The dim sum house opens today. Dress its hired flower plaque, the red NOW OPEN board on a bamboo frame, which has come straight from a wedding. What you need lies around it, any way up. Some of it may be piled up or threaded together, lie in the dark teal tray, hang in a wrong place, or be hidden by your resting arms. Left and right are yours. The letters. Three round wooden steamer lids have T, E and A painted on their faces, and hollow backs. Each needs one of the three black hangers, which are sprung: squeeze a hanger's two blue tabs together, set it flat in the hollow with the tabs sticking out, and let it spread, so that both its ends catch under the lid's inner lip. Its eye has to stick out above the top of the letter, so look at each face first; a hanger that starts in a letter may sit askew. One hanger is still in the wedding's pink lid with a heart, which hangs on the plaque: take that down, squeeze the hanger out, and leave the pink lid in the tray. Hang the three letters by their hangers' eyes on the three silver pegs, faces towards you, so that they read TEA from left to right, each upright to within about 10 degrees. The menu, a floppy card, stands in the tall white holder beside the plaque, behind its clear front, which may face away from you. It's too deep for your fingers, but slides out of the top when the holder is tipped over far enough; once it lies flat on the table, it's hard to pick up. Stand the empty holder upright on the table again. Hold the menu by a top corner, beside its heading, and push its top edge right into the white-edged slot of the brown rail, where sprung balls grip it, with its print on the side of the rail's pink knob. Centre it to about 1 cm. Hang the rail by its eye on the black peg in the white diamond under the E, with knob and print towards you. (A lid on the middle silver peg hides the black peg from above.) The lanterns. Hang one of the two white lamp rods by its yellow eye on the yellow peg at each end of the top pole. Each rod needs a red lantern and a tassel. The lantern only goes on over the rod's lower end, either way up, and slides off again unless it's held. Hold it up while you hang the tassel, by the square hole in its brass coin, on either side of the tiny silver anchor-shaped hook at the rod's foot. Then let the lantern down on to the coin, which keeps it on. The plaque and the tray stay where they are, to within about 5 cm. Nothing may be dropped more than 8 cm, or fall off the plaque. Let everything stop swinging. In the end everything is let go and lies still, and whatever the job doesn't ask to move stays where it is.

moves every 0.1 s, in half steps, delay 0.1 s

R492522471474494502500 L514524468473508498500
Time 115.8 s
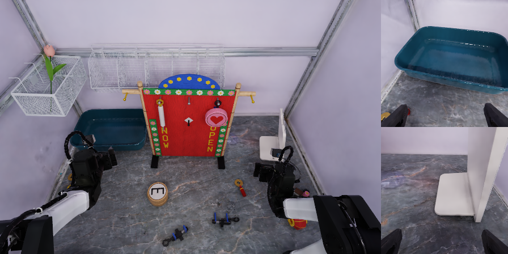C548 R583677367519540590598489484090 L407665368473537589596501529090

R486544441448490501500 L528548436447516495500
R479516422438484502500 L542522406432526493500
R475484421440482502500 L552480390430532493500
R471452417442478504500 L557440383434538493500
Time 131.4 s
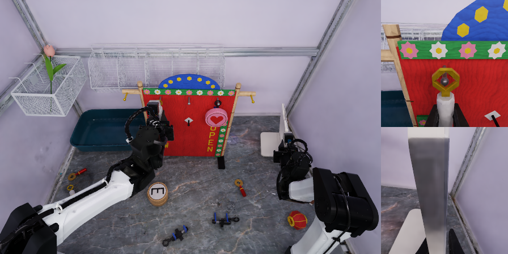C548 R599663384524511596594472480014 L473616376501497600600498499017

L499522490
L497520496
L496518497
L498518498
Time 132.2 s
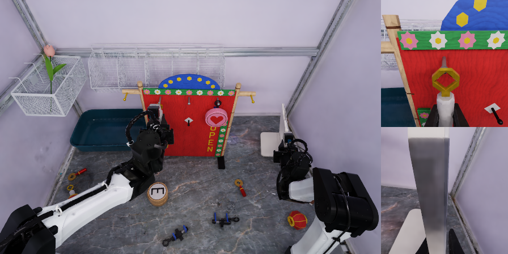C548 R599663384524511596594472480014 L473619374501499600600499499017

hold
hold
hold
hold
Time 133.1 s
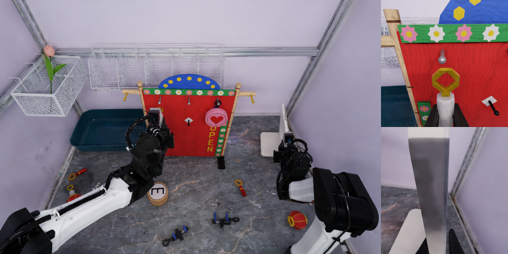C548 R599663384524511596594472480014 L473620369503499600600499497017

L434496477494512503490
L428498490494510503490
L436506492494510503490
L434516493493510505490
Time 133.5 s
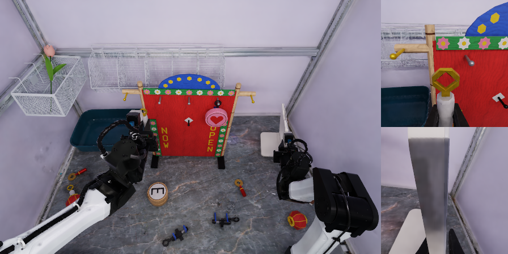C548 R599663384524511596594472480014 L459616365504497600600498496017

L451514495492508503490
L463506509496506501490
L472506520496506501490
L472510528496502501490
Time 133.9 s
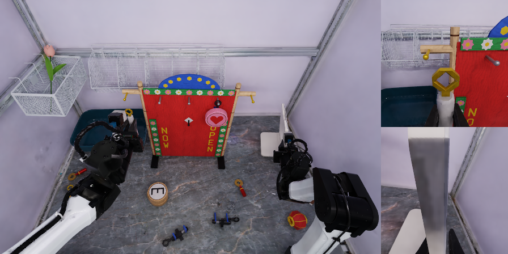C548 R599663384524511596594472480014 L449615365504496600600499496017

L475508528
L483506526
L493502523498502500490
L497498525
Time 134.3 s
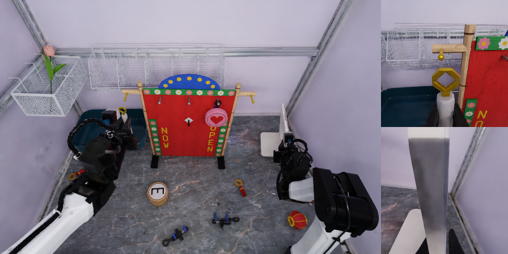C548 R599663384524511596594472480014 L445616367503498600600499497017

L500496526500500498490
L496492529500498498490
L492488529
L492484529502496498490
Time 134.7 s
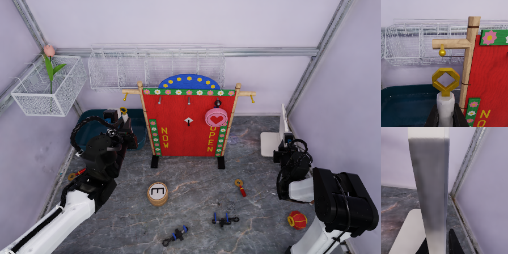C548 R599663384524511596594472480014 L445618370502500600600500498017

L493486525
L497486521
L496486515
L496486515
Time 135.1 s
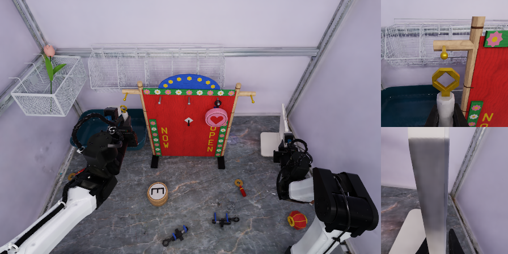C548 R599663384524511596594472480014 L444618371502500600600500498017

L494486515
L496486515
L495488511
L499494506
L500496502
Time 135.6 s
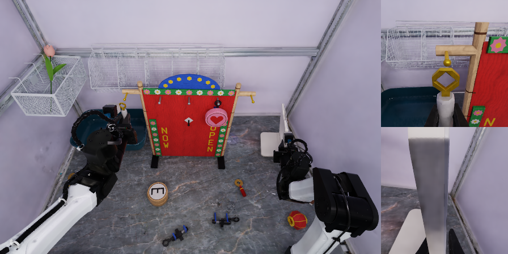C548 R599663384524511596594472480014 L444616373500499600600499500017

hold
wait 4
L503500508
L504498512
L504498516
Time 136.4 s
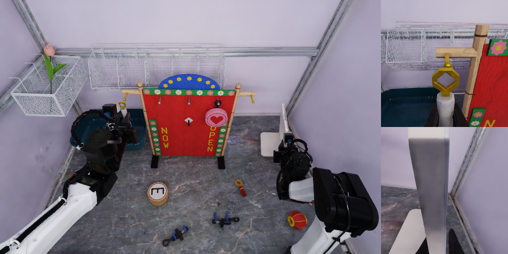C548 R599663384524511596594472480014 L444616374501499600600499499017

L502500516
L502500516
L500500514
L499500508
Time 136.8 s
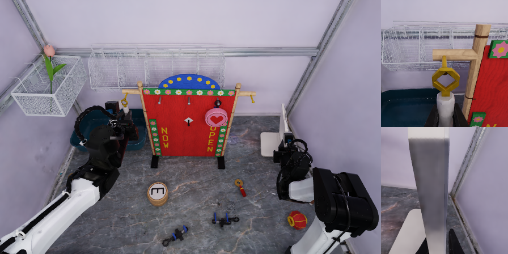C548 R599663384524511596594472480014 L445616376501500600600499499017

L497498504
L498496500
L498496500
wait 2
L499498508
L500498514
L500498518
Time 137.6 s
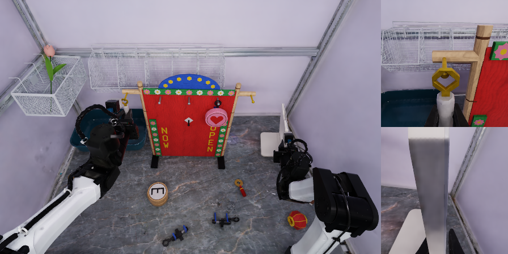C548 R599663384524511596594472480014 L445616377501499600600499499017

L501500520
L501500520
L499500520
L500500512
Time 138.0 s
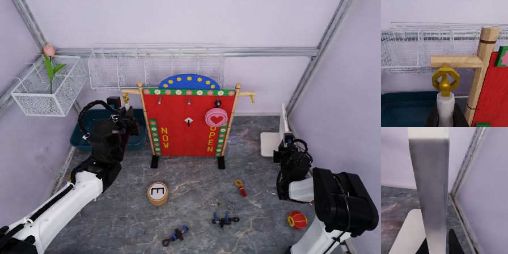C548 R599663384524511596594472480014 L445616381501499600600499499017

L499502510
L500502512502500500490
L499508510
L499514506
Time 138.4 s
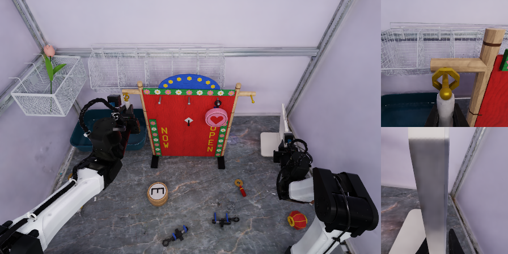C548 R599663384524511596594472480014 L444616383500498600600498500017

L500514502
L500514500
L500518500
L500522500494500503490
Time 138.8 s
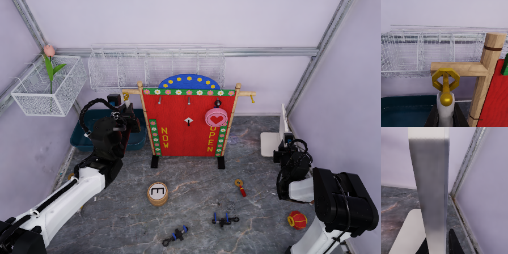C548 R599663384524511596594472480014 L445615383500496600600498499017

L500524498494500503490
L500522498494500503490
L500522498494500503490
L500514500
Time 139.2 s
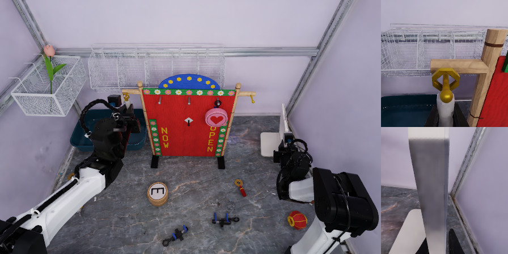C548 R599663384524511596594472480014 L444617383500497600600498499017

L500508500
L500506500
L500506500
L500504500
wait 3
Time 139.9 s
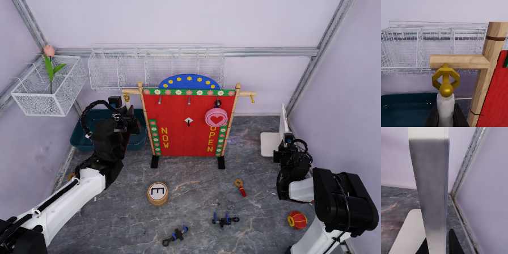C548 R599663384524511596594472480014 L444617383500498600600498499017

hold
hold
R497498480 L500502500498500500522
R495494462498498500490 L500502500498500500522
R493488432498494500490 L499504476498500500517
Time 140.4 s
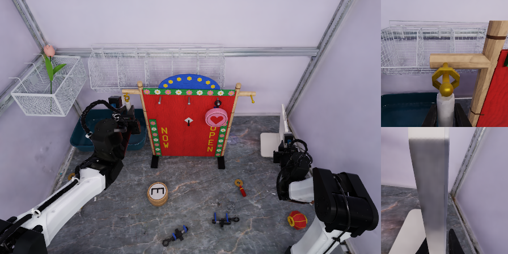C548 R599665381524513596594472480014 L444618383500499600600499499037

R495470416502494500490 L496502454498498500500
R486456411507484495490 L513492419505504491500
R472456413509472491490 L530466393514512482500
R460446413511456474490 L577448395522530457500
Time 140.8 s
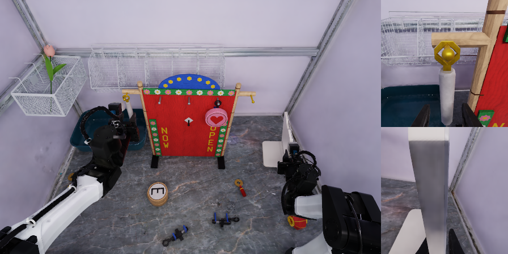C548 R598660366521511597594472483014 L446621374503501600600499497038

R451438410513444460490 L609446411525544434500
R455428417518442441490 L632458428517556419506
R454426426521444429490 L640470431510562412506
R446436447518452423490 L640468429504566411506
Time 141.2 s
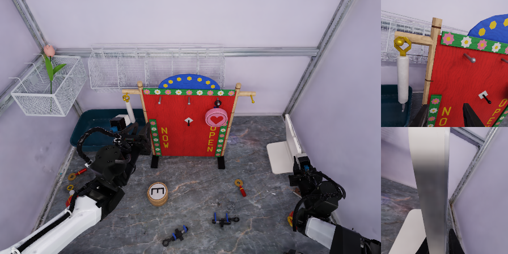C548 R597647352502497600587451496014 L465619362526491596591470472043

R440446460516460421490 L639466427500568409500
R419446485518466423490 L639470427492572412500
R406442505522472422490 L637472425486574415500
R394432522528474426490 L637472423483576418505
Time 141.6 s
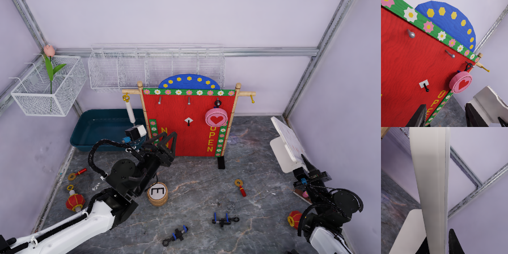C548 R589640346484489598566425502014 L487619353549482585564441451046

R391422529535476429490 L635472421477578420505
R407430527534482439490 L635474421472580427506
R425442524531488449490 L631468424468580430500
R453462523523496463490 L621460437469570438500
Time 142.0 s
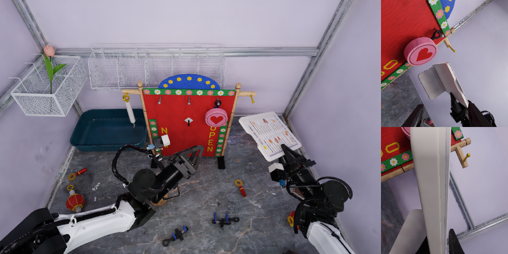C548 R568629348459480589535407496014 L513624342572475564517416448054

R470474520516500472490 L610464449468562446500
R490480517512504482490 L594468481475544461500
R502482514509506489490 L586472507480528472500
R506486513505508493490 L567468519491516479500
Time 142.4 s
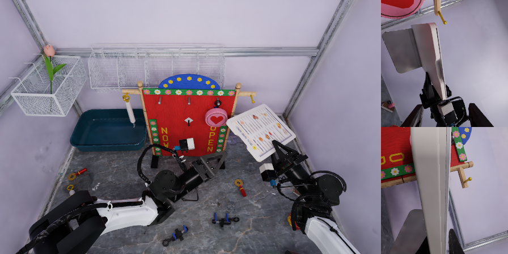C548 R564628350454480586526404491014 L530624339581470551490408461054

R506486511503508496490 L553470517496508484500
R506486511504506497490 L531476506498506488500
R506486511502506498490 L518478498499504492500
R505488509 L509482493499504492500
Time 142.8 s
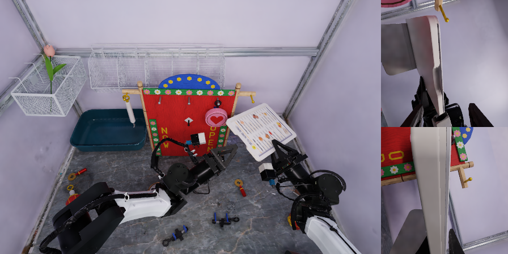C548 R564627350455479587524404489014 L536623342581468549486408463054

R505494507 L509482493499504494500
R503502506 L509482493499504494500
R500504502 L509482493501504494500
L507486495501502494500
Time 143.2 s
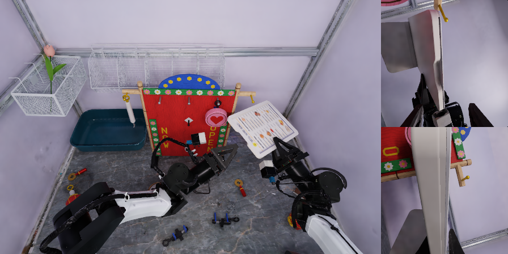C548 R565627351456479588523403489014 L537621342581467549484408463054

L504492497
L502498498
R500496498
R500496498 L498494500
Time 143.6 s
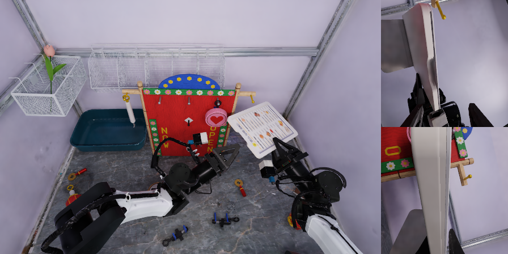C548 R565627352456480588523403490014 L537621341581466548483408464054

R500496498 L498496500
R500496498
R498496498
hold
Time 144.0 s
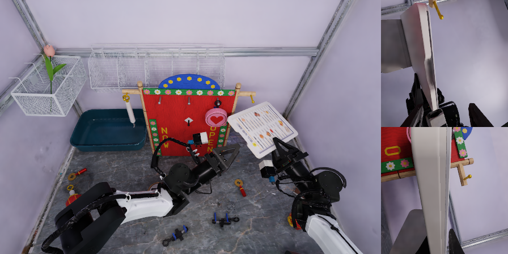C548 R565627352456480588523403490014 L537620341581465548482409463054

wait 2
L511502507499502504500
L524504513497504504500
R502490498507502491490 L533502520497506506500
R503482496512504482490 L539506523497508506500
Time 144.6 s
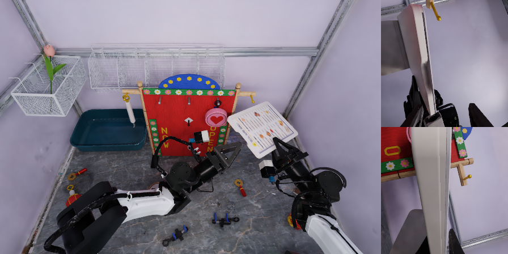C548 R565627352456480588523403489014 L540618343580464547481409463054

R505466493520508467490 L535508519497508506500
R507456489525510458490 L530508516497506506500
R504452485528512452490 L517510510497504506500
R506456487528516450490 L509508505497504504500
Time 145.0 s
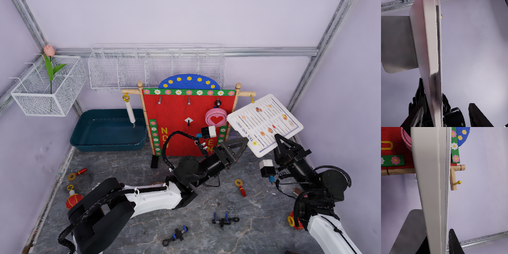C548 R565619350455475586506403475014 L544617345581464546480409463054

R502462486527516448490 L504510501497504504500
R500458484529518448490 L504512501497504504500
R497452480532514453490 L504512501497502504500
R495444478533512459490 L504512501497502504500
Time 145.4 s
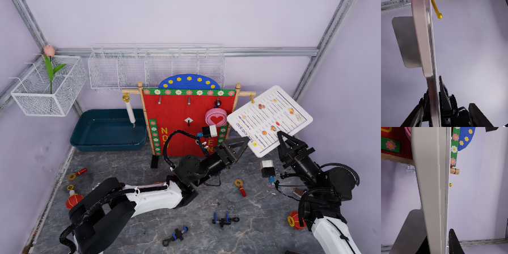C548 R565616349455477587483407467014 L544617345581464545480409463054

R497446480530508470490 L504512501
R497446480527506478490 L504510501
R497448480526504484490 L502506500
R497448480525502489490 L502504500
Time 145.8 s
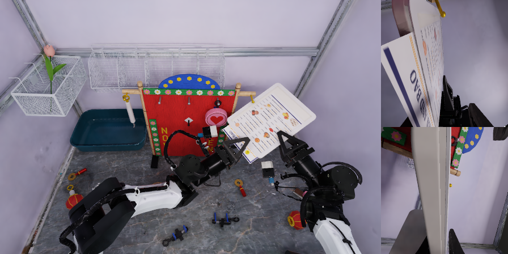C548 R566616349456478587473411464014 L545618345582466545481408465054

R498448482523502491490
R498450482523500493490
R500454484518498500490
R500458486515496508490
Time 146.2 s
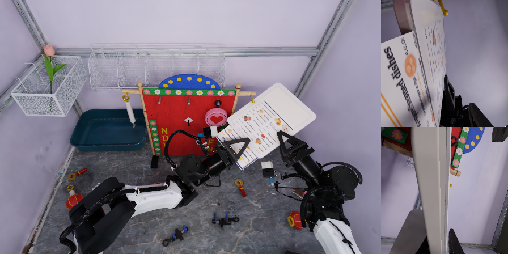C548 R566616349456478587472411464014 L545619345583466545482408465054

R503474492509492521490
R504488497500490530490
R504502503495488537490
R503516504490488542490
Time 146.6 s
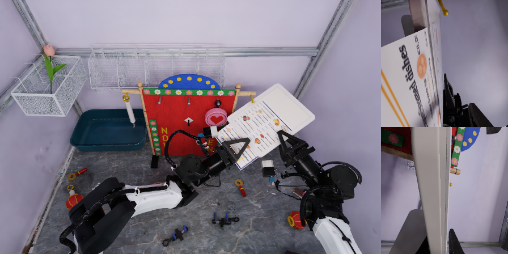C548 R566616350455477587484407467014 L545619345583466545482408465054

R503532504484488545490 L484508512495474505500
R501544506478488545490 L469518524489448508500
R503552508475490542490 L451526509488418518500
R501558510473492536490 L439526478491400525500
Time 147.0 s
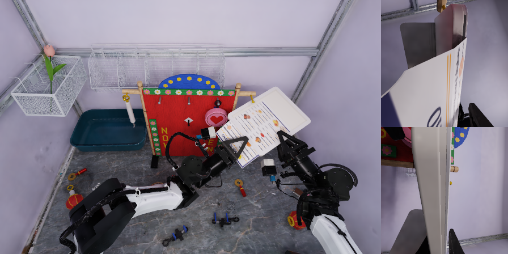C548 R566617350455474585503404472014 L544623348575471560490406467054

R501554510475494526490 L433508449498396531494
R503546508480496519490 L429506441501396534494
R503548508482498513490 L436508448501408534494
R503550510481500511490 L443506453502418532500
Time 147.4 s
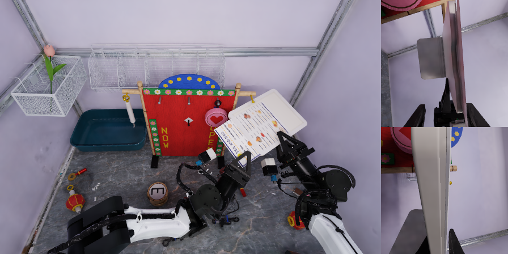C548 R565618350455473585511404475014 L541625335548479585517407468048

R503550508483500508490 L461498467503440526500
R503550508483500508490 L481500476505458524500
R503546510483500508490 L490508489505476522500
R503532508487502506490 L496508497504488518500
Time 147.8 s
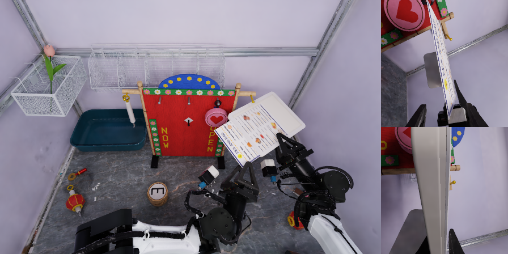C548 R565621350455475586513403478014 L539623329532480593531410470046

R503516504492502503490 L496506499502494512500
R502508502 L496504501501496510500
R502504502 L496504501501498508500
L496504501501498508500
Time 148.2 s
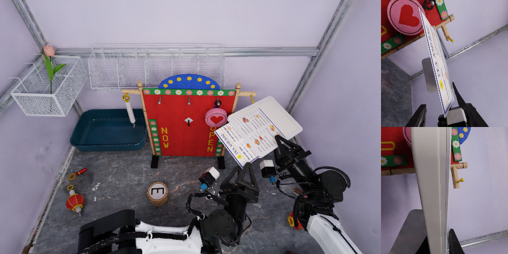C548 R566624351456478587515403483014 L539624329530480593535411470046

L498504500501498506500
L498504500501498506500
R500496498 L498504500
R500496498 L498504500
